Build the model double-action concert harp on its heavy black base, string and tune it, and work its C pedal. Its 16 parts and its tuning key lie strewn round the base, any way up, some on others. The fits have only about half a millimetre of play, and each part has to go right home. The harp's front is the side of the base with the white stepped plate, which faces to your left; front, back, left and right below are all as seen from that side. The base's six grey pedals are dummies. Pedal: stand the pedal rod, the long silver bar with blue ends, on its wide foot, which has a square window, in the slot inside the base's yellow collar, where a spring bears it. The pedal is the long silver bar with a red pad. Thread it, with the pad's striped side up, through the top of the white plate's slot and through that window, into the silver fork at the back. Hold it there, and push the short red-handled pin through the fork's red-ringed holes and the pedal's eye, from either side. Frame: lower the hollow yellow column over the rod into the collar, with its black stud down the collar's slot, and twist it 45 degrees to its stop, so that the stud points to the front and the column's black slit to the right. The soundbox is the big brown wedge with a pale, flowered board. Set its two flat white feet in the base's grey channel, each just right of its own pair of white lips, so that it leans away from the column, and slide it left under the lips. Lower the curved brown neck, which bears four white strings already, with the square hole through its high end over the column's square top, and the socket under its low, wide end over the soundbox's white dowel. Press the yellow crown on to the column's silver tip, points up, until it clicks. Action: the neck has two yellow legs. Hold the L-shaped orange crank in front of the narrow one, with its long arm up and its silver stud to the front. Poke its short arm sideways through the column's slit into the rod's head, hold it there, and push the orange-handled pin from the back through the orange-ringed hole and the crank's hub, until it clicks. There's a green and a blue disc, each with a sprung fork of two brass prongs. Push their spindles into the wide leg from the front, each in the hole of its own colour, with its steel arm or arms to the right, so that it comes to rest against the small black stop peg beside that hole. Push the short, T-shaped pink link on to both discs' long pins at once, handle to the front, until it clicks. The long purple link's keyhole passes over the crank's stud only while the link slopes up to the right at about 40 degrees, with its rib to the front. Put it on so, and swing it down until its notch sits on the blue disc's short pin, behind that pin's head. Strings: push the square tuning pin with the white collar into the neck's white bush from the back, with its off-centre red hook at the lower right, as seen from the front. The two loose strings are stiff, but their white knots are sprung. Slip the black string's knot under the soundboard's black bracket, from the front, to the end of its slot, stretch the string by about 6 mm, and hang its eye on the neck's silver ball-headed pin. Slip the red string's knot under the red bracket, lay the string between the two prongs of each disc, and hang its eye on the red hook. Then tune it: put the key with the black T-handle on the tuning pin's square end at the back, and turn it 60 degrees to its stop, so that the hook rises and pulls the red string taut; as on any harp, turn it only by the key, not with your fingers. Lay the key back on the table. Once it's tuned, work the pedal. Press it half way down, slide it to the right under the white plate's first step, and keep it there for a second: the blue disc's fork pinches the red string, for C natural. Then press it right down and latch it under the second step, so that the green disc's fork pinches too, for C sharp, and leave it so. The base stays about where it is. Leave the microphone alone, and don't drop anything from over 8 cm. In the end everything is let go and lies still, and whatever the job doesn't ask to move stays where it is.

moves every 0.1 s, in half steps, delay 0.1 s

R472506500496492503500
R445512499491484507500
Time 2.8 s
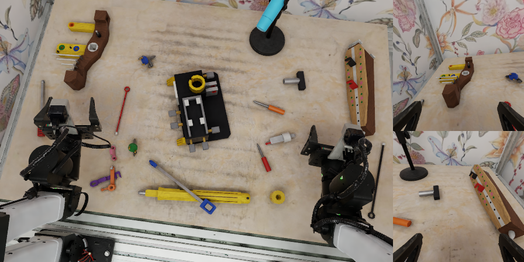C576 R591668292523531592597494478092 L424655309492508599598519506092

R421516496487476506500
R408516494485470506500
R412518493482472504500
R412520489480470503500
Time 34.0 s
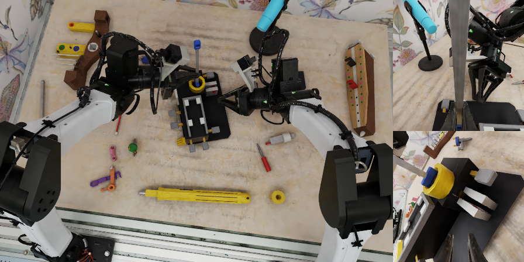C576 R518678317412545516546568557018 L503654325595526520520500402006

L500506500
L500506500
L500506500
L500506500
L500506500
L500506500
L500506500
L500506500
L500506500
L500506500
L498506500500500502508
L494506503502504502500
L496504501500502500500
L498500500498498500500
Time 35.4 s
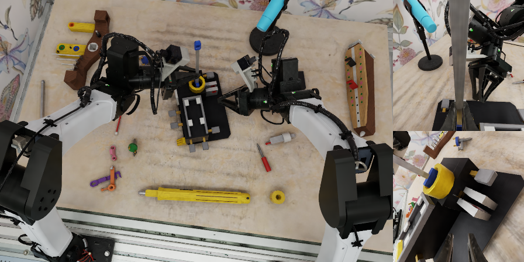C576 R518678317412545516546568557018 L503655325595526519520500402007

L498486500
L498482502500494500500
L498482502500496502500
L497482504502498502500
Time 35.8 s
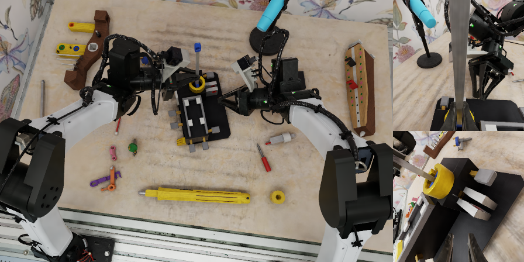C576 R518678317412545516546568557018 L503657325594527519520499402007

L496482503
L494482503
L494482503
L494482503
L494482503
L494482503
L494482503
L494482503
L496482503
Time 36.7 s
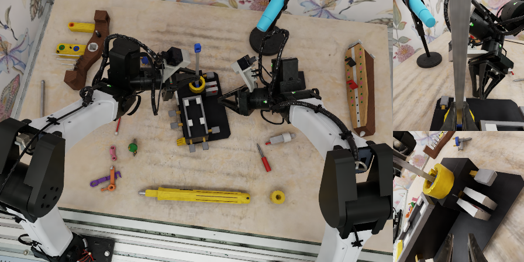C576 R518678317412545516546568557018 L503657325594527519520500402007

L498482502
L500482502
L502482500
L502482500503502496500
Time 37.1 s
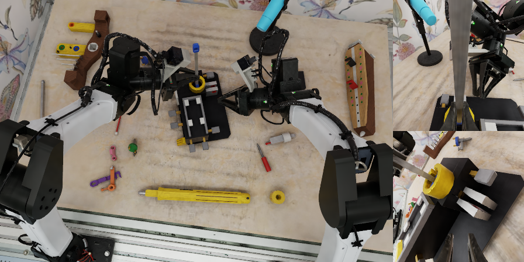C576 R518678317412545516546568557018 L502657325594529520521499402007

L502482500503502496500
L502482500503502496500
L506490499503502496490
L508498497504504497494
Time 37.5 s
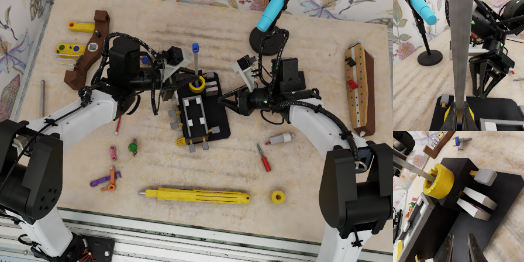C576 R518678317412545516546568557018 L502657325594529520521499402007

L508506497
L504512499502502500494
L504516499
L504522501
L504528501502502502495
L504534501
L504534501
L504534501
L504534501
L504534501
L504534501
L504532501
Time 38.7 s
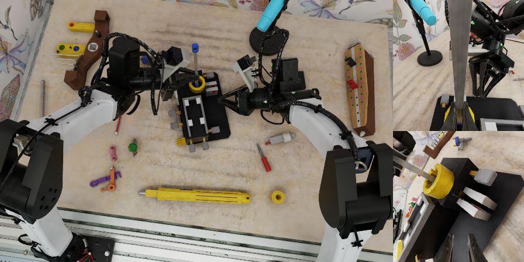C576 R518678317412545516546568557018 L502657325594528519521499402006

L504530499
L502518500
L502506500
hold
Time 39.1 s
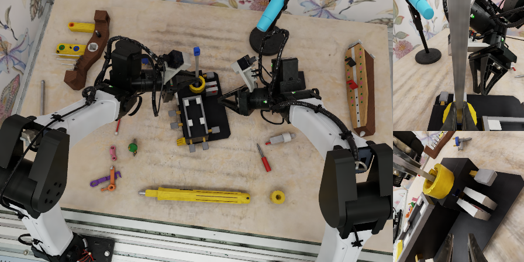C576 R518678317412545516546568557018 L502661325594529518519499402007

hold
hold
hold
hold
hold
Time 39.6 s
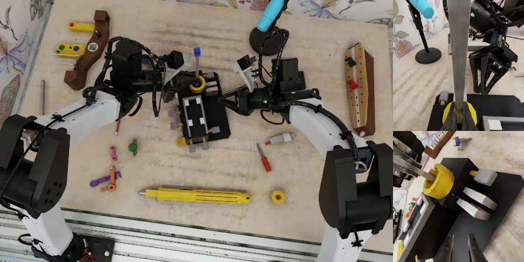C576 R518678317412545516546568557018 L502661325594529519520500402007

L500500500498500502514
L500500500498500502514
L500500498498500502512
L494498499
L492496499
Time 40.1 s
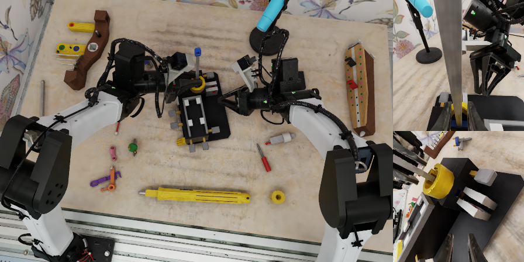C576 R518678317412545516546568557018 L504662326593530520521502402019

L492496499
L484492498
L475486497
L467480496
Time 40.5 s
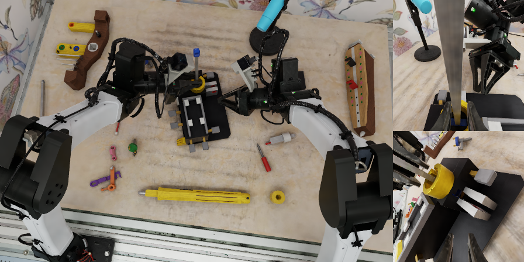C576 R518678317412545516546568557018 L503663325593532519521500402020

L463476495
L466472488
L474472485
L478474483
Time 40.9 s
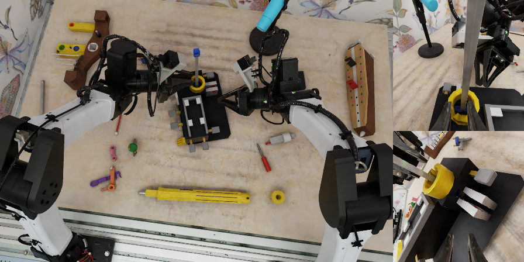C576 R518678317412545516546568557018 L498662326593532520522499402020

L478478485
L476480485
L476478485
L480478487
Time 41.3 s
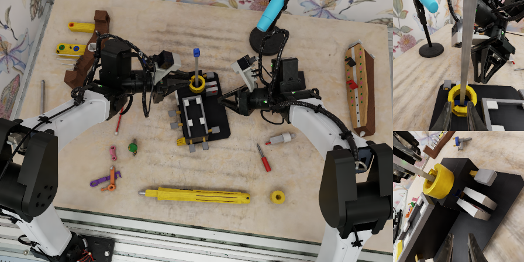C576 R518678317412545516546568557018 L496661325593532520521499402020

L486478488
L490482489
L492484489
L492482489
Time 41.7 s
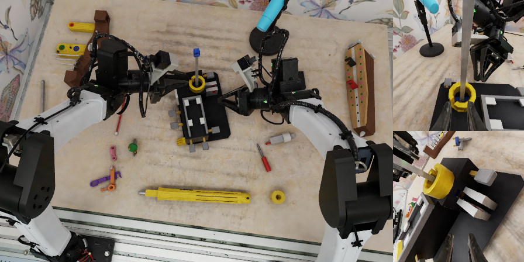C576 R518678317412545516546568557018 L494661325593532520521499402020

L492482489
L493482491
L495484493
L497490496
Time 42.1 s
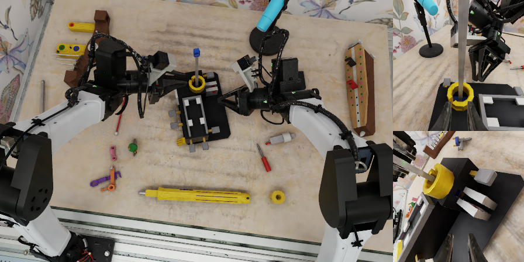C576 R518678317412545516546568557018 L494659324593531519520499402020

L499498496
hold
hold
hold
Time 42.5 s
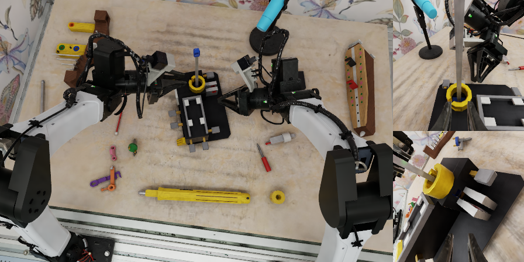C576 R518678317412545516546568557018 L493659323594530518520499402020

hold
L475506497494490503500
L453514492489484506500
L428518487485476508500
L416518491483470510500
L416522491481468513500
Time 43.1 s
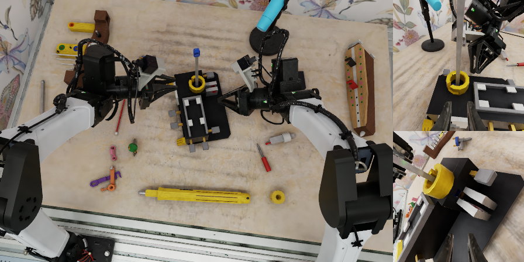C576 R518678317412545516546568557018 L486660321592533523526495403020

L416524489480468513500
L416528487479466511500
L413532483477466511500
L438526490483474508500
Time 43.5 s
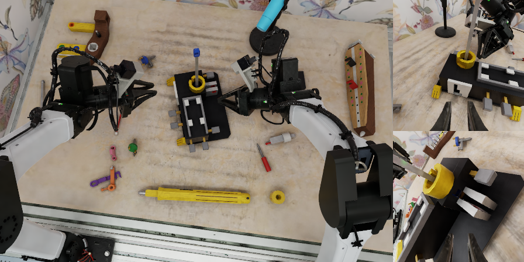C576 R518678317412545516546568557018 L472662317586539534540490409020

L438524492485474508517
L432524489483470510517
L417528483481466511509
L411526484481462513500
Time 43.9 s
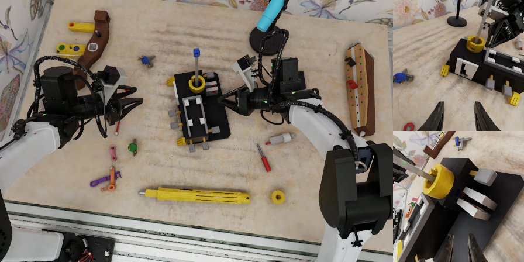C576 R518678317412545516546568557018 L461665315579544542552485416036

L411528482481462513500
L416530479481462511500
L415532479483462510500
L415530479483460512500
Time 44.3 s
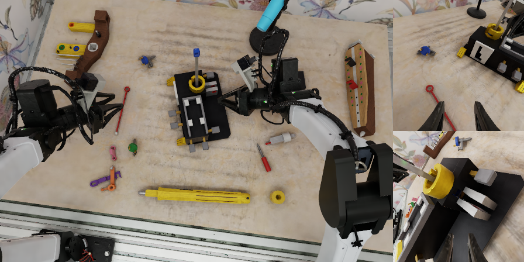C576 R518678317412545516546568557018 L447667311569550552567484428036

L419528481483462512500
L419526481485462512500
L414528477485460512500
L418530477485462512500
